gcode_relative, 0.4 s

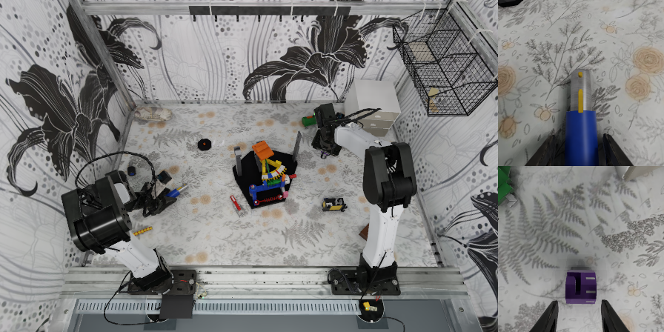R 471 -250 53, 39 -21 -90, -48 -88 0, 41. L 286 332 16, 45 -55 -70, -78 -62 -2, 42. Camera -125 39 903, 52 1 -86, 0 -100 -1

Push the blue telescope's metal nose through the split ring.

T1 G91 G1 X0.0 Y0.0 Z0.0 A0.0 B0.0 C0.0 S41.4
T2 G91 G1 X0.3 Y-0.8 Z0.9 A-0.1 B-0.3 C-0.2 S0.0
